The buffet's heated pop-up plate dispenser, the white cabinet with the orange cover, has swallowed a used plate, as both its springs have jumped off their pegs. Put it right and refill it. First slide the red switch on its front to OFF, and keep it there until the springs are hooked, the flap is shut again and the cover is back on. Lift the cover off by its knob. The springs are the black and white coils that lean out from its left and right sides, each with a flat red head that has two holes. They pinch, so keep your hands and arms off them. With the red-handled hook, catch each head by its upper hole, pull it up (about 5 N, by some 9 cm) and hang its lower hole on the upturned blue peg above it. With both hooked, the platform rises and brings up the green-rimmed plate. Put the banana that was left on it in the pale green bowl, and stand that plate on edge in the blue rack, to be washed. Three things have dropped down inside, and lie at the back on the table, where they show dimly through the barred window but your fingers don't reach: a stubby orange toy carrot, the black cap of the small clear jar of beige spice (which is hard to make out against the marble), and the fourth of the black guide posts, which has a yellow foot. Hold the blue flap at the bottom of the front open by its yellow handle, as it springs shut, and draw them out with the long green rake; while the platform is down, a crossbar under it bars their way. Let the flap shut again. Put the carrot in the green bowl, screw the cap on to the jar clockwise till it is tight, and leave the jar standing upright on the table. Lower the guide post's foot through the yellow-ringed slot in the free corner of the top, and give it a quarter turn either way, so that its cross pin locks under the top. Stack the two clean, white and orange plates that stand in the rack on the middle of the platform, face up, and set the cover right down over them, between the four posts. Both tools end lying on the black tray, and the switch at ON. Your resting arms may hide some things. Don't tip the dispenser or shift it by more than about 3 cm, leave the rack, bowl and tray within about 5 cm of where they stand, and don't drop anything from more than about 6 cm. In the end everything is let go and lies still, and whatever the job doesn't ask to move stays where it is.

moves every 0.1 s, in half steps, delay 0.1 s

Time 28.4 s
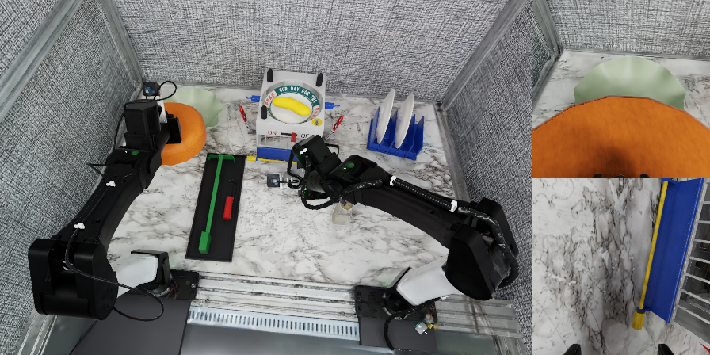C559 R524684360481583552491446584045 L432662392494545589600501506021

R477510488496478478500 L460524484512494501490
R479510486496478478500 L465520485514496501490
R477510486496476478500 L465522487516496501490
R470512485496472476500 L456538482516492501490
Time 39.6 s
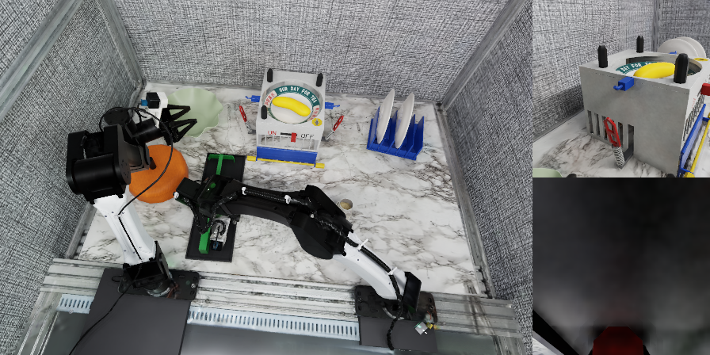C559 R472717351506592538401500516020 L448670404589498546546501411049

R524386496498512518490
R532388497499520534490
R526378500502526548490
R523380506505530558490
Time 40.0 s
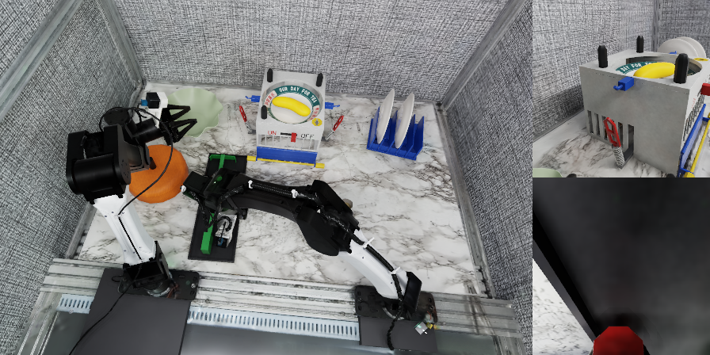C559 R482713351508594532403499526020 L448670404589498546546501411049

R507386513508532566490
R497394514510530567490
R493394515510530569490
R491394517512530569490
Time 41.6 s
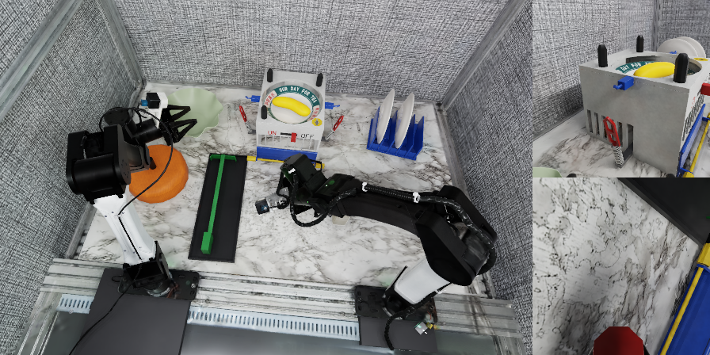C559 R514698357461579547475442577020 L448671404589498546546501411049

R504382526519530571490
R504380526521530570490
R505378528520530568490
R506378526522530568490
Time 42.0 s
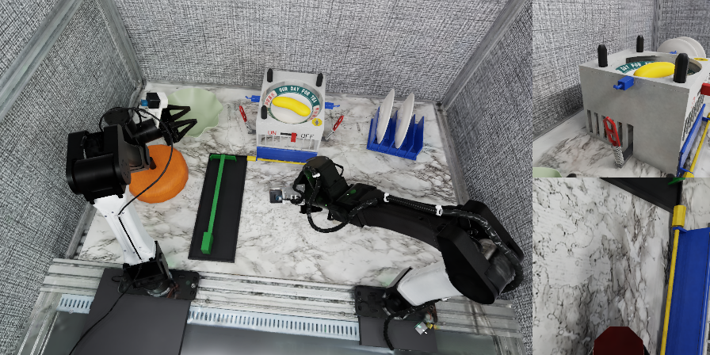C559 R521695358455570556503439579020 L448671404589498546546501411049

R509376527522530568490
R512378525522530568490
R515376527522530568490
R516376525524530568490
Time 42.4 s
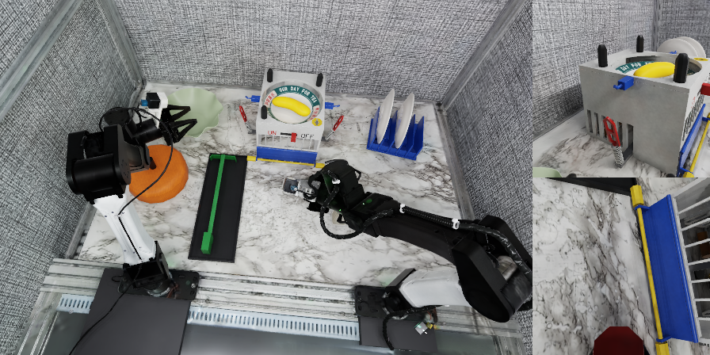C559 R528691361454560565531442575020 L448671404589498546546501411049

R516374525524530568490
R518376524524530566490
R522374524526530566490
R526376524526532566490
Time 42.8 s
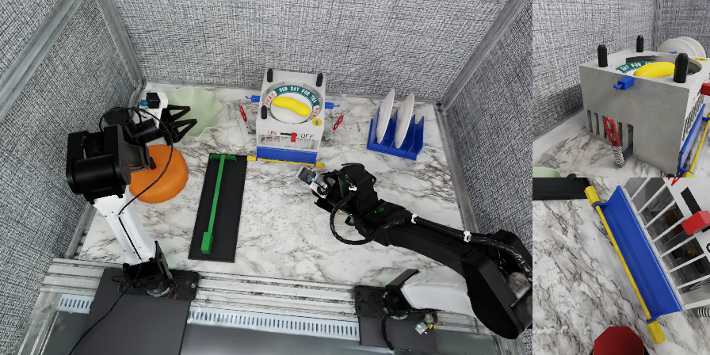C559 R534687362454550574556452567020 L448671404589498546546501411049

R528376524526532564490
R530374523526534564490
R534374525528534564490
R538378523528536562490
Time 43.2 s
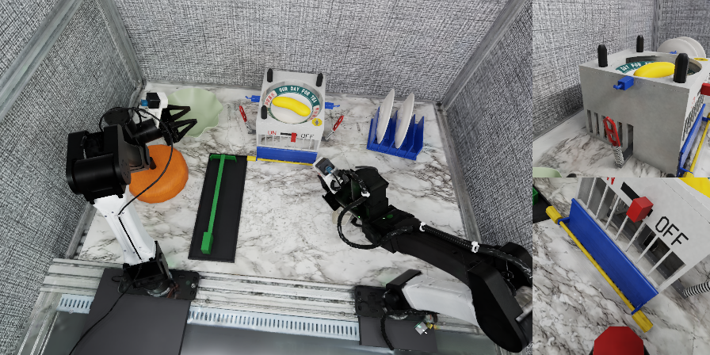C559 R541683364459540582577467555020 L448671404589498546546501411049

R540380520528536562490
R542378520528536562490
R544378518528536562490
R542380518527536558490
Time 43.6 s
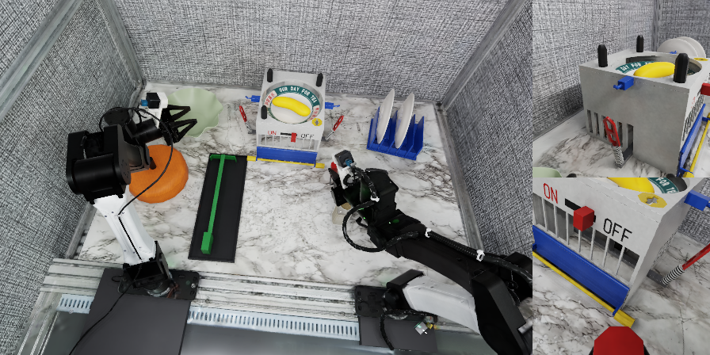C559 R549679367468533589591484538020 L448671404589498546546501411049

R537386515529532552490
R531392511528526546490
R521398508529518535490
R517400507529516533490
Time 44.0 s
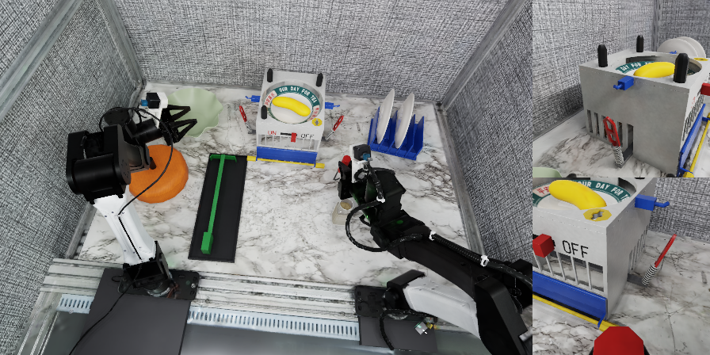C559 R554676369477529593597499524020 L448671404589498546546501411049

R514402505529514531490
R516400505529514529490
R516400505529514529490
R516400505529514529490
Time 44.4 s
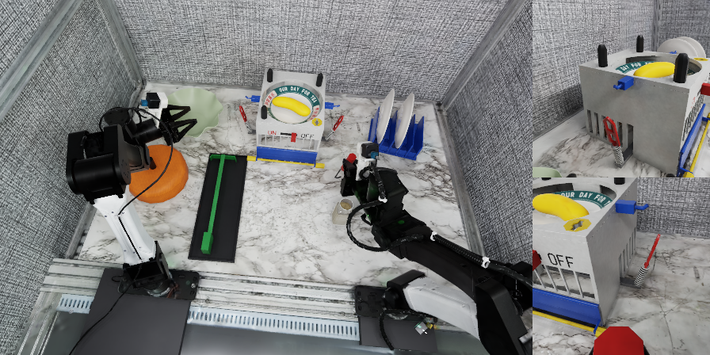C559 R557675369481527595598507517020 L448671404589498546546501411049

R514402503529514528490
R510404503528510522490
R504406502530506517490
R500408502530504515490
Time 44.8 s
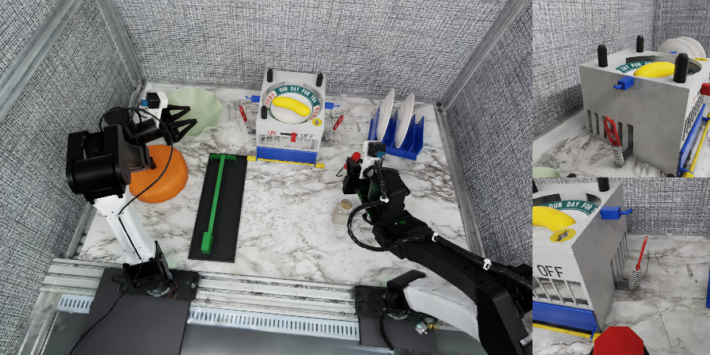C559 R559674370485526595599512512020 L448671404589498546546501411049

R498408500529502513490
R498408500529502513490
R498408500529502513490
R496416500527500512490
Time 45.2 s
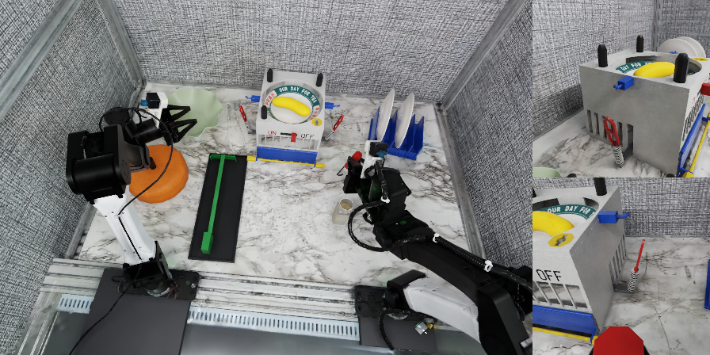C559 R559671370486522596598513512020 L448671404589498546546501411049

R496434502521500510490
R496458502512500505490
R496482502
R496496500
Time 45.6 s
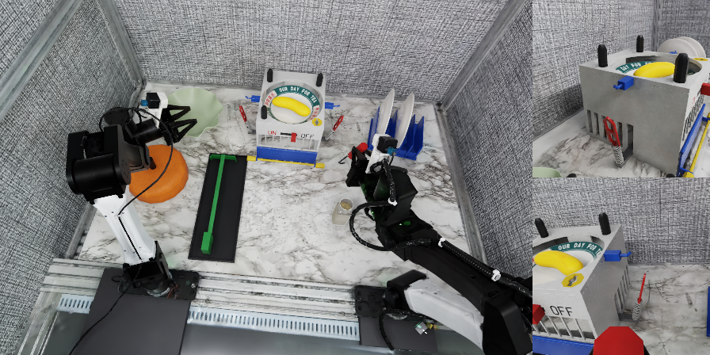C559 R559663370486512598598516512020 L448671404589498546546501411049

R496502498
R496504498
R498504500
hold
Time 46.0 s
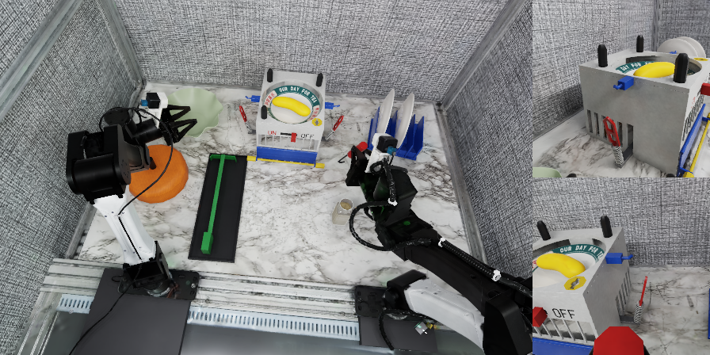C559 R559662370486512598598516512020 L448671404589498546546501411049

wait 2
R500504500
R500504500
R500504500
R505508530495504509490
R507512560491508515490
R509514581490510521490
R512512585492510527490
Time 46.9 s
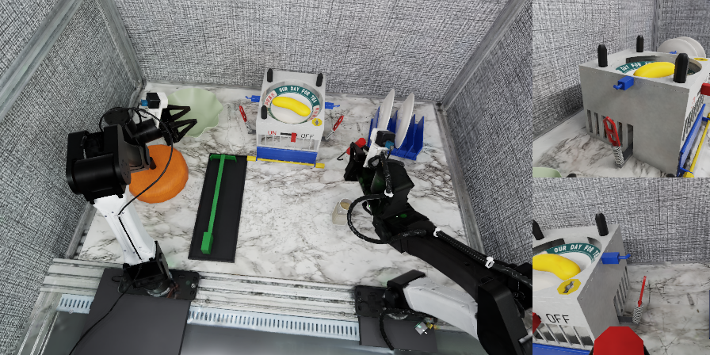C559 R560665377489517598598520507020 L448671404589498546546501411049

R512504585497510530490
R510500585499510532490
R507498582501506528490
R507498572500504522490
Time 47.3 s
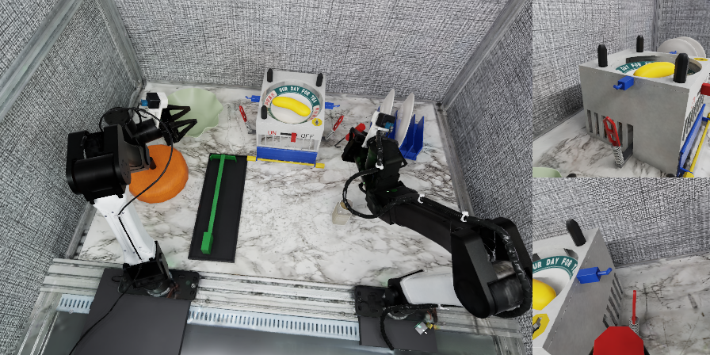C559 R562667392494520598595532499020 L448671404589498546546501411049

R506498562501502516490
R504500544501500512490
R503504536501498508490
R503506530
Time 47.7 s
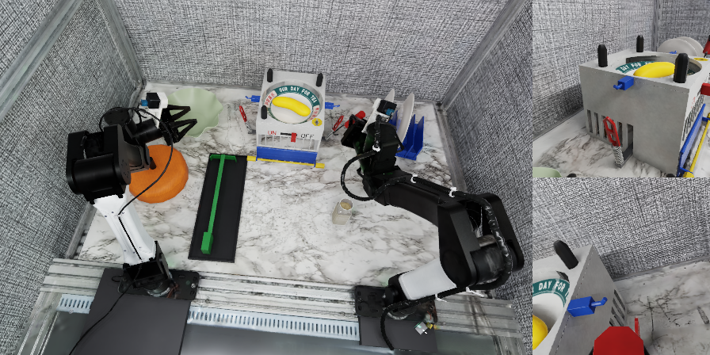C559 R563666400495520598593537497020 L448671404589498546546501411049

R503506530
R502506526
R502506524
R504506522
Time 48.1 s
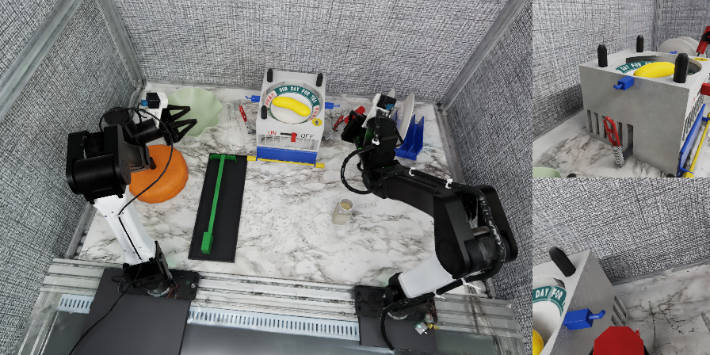C559 R563666404495520598593537497020 L448671404589498546546501411049

R504506522
R504506522
R504506518
R501508512
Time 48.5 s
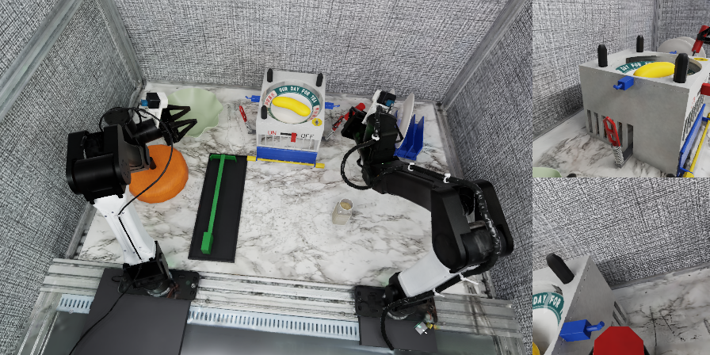C559 R563665406495519598593538498020 L448671404589498546546501411049

R503512506
R502512504
R502512504
R502512504
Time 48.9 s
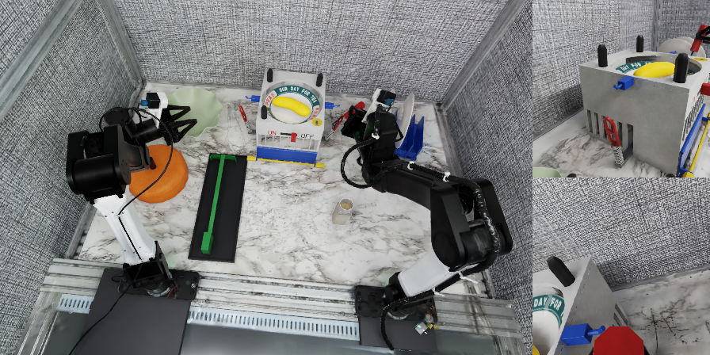C559 R563666407494519598592538498020 L448671404589498546546501411049

R502510504
R500506502
hold
hold
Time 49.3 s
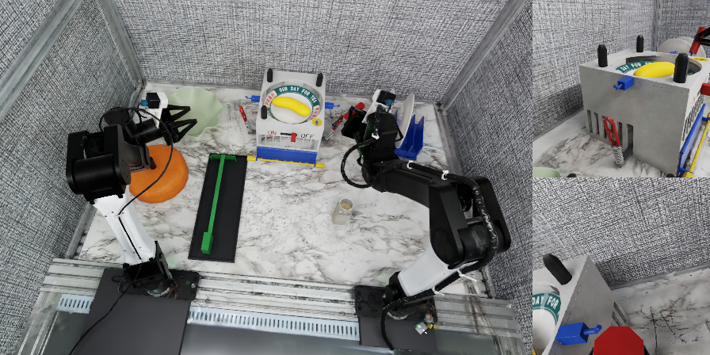C559 R564667407494519598592538498020 L448671404589498546546501411049

hold
R502504498
R502504498
R502504498
R500504498
R500504498
R500504498
R501504512
R504504526
R506502540
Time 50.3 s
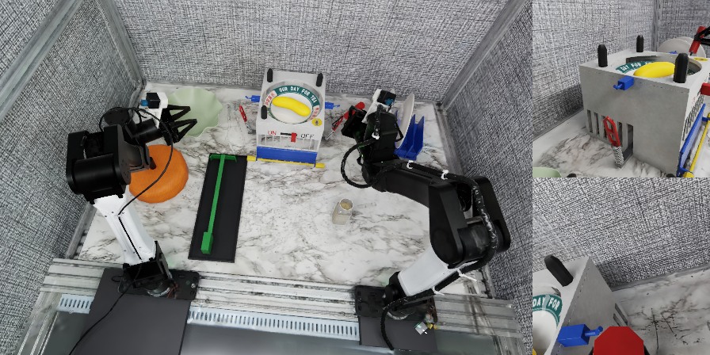C559 R564668408494520598592539498020 L448671404589498546546501411050

R506490548
R501484534
R498486518
R497492506
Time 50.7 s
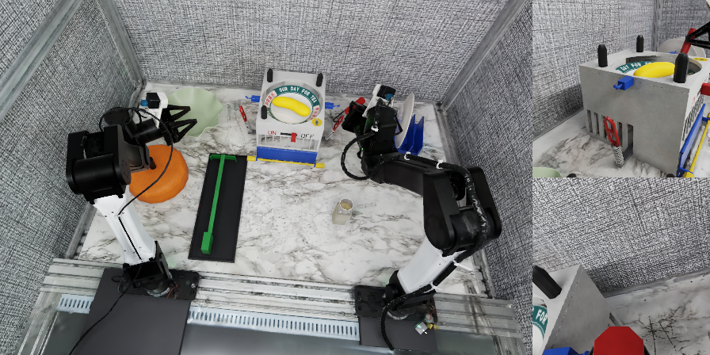C559 R565668413494519598592539498020 L448671404589498546546501411050

R497494506
R507492505500506498490
R514494505500512498490
R522496504500516496490
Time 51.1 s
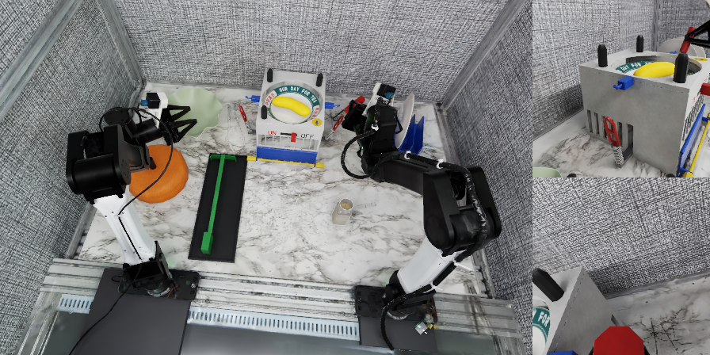C559 R565667414494519598592539498020 L448671404589498546546501411050

R528500501500520496490
R522500502500516496490
R516500503500512496490
R504474502499510492490
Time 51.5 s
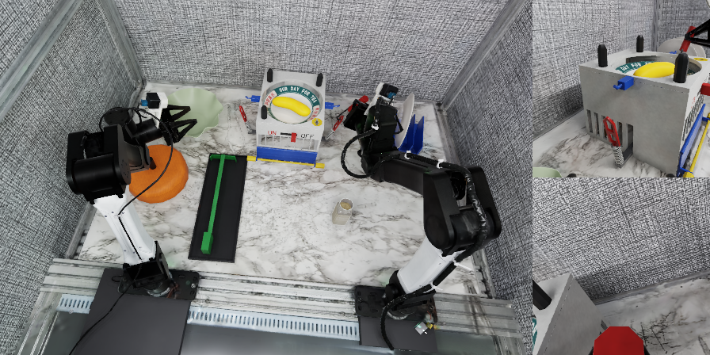C559 R568667414501519598592538492020 L448671404589498546546501411050

R496450502499508484490
R492428501498510478490
R488410495500510476490
R491392493504512474490
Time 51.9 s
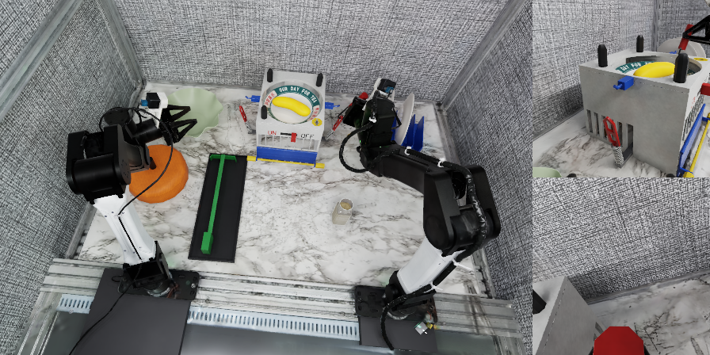C559 R566664416504524597594531488020 L448671404589498546546501411050

R495382490508512473490
R499366490512512475490
R501350490516514476490
R497336488520512476490
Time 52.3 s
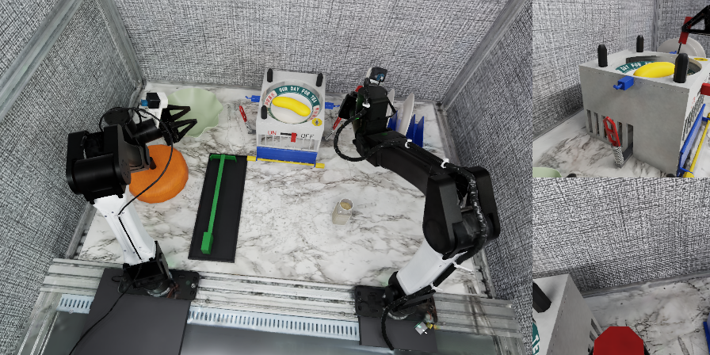C559 R564659416509531595597517486020 L448671404589498546546501411050

R501352486523512484490
R507350483525512484490
R512364483525512490490
R510372483528510493490
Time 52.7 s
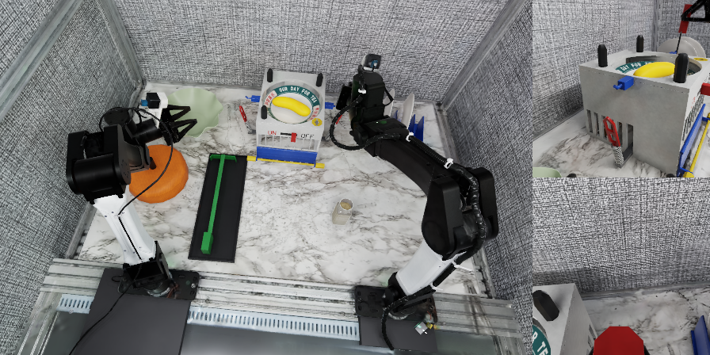C559 R562652417512532594599508485020 L448671404589498546546501411050

R512384483528510497490
R514388483528510499490
R513388485528508501490
R511388485528508501490
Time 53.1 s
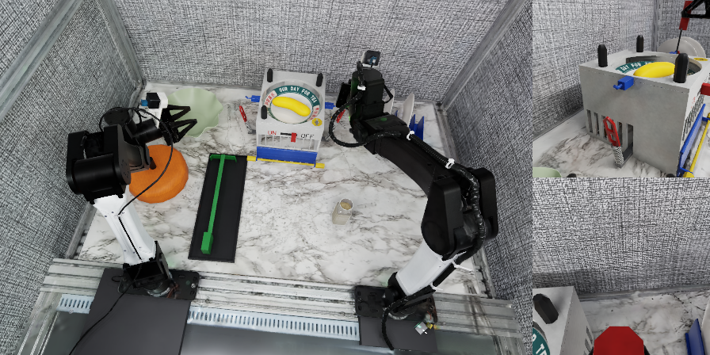C559 R562651417514531594599506484020 L448671404589498546546501411050

R511392485528506501490
R513402487526506504490
R511428491520506504490
R506458497514504503490
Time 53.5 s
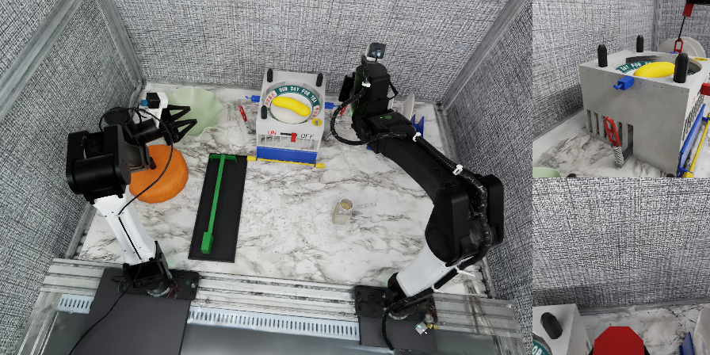C559 R563640414516523596598506482020 L448671404589498546546501411050

R500482504508500503490
R499492506506500503490
R499492506504498504490
R497494506
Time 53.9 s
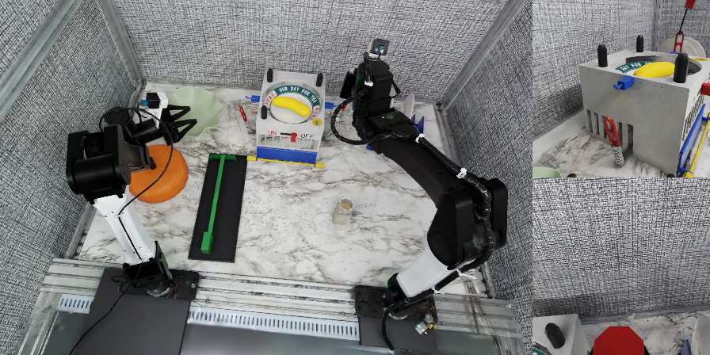C559 R562638414516522596598507482020 L448671404589498546546501411050

R499494506
R499496506
R499494506
R499494506
R499496506
R499496506
R500496504
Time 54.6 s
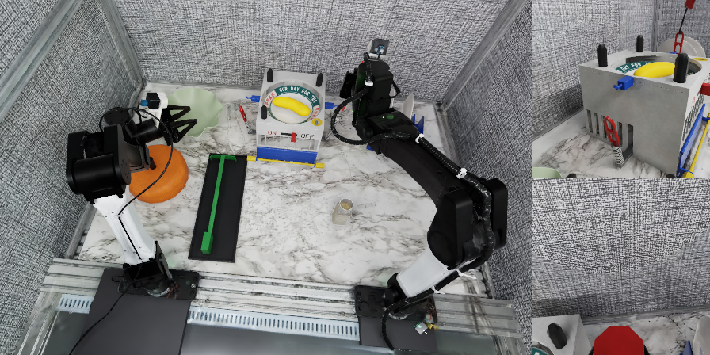C559 R562638414515521596598507483020 L448671404589498546546501411050

R500496504
R500498504
R502498504
R502498504
R502498504
R500498504
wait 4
R490500503502496502490
R480500504502488502490
R472500503502484504490
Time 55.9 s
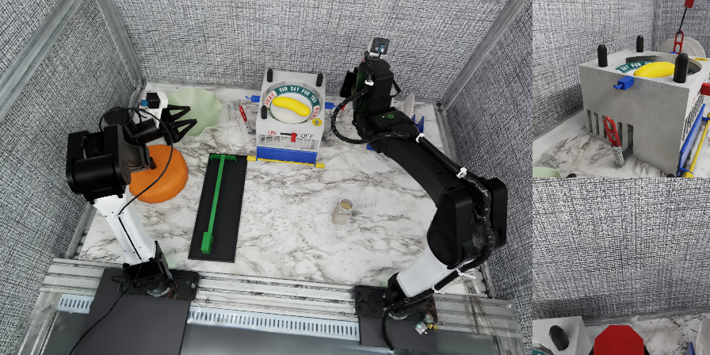C559 R562637415514521597598508484020 L448671404589498546546501411050

R470502503500482504490
R472502503500484502490
R472504503500484502490
R472504501500482502490
